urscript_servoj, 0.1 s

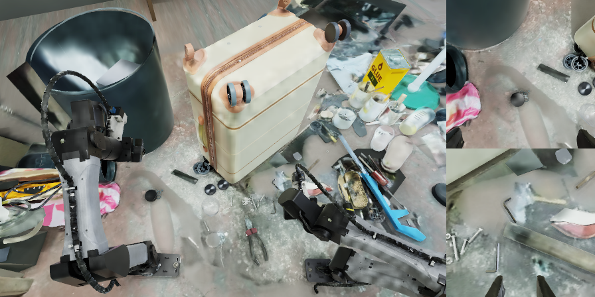R joints 54 59 38 -42 29 41, 204 -165 127, 62 5 -78, 9 -100 1, 28. L joints 13 77 97 -84 7 11, 272 352 310, 45 -2 -89, -1 -100 2, 93. Camera -87 45 932, 52 3 -86, 3 -100 -2
servoj([0.9442, 1.0313, 0.6675, -0.7254, 0.4978, 0.7213]) # right
rq_move(178) # right
servoj([0.2283, 1.3412, 1.6943, -1.4705, 0.1220, 0.2005]) # left
rq_move(0) # left

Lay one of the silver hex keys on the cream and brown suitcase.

servoj([1.0959, 1.1040, 0.5815, -0.6001, 0.6423, 0.8723]) # right
rq_move(177) # right
